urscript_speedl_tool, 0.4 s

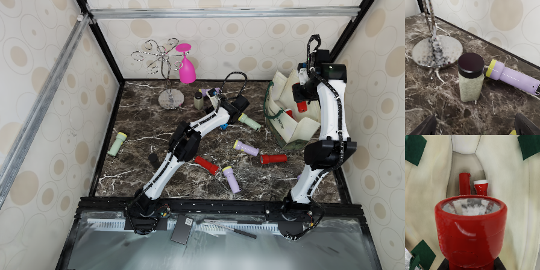R 391 713 574, 7 93 36, 99 -10 6, 35. L 22 875 671, -53 42 74, 79 -7 61, 77. Camera 985, -1 87 49, 100 2 0

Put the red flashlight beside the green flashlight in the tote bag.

speedl(in_tool([0.002, 0.001, 0.004, 0.00, 0.00, -0.02]), a=5) # right
rq_move(255) # right
speedl(in_tool([-0.002, 0.010, 0.004, 0.00, 0.00, 0.00]), a=5) # left
rq_move(45) # left
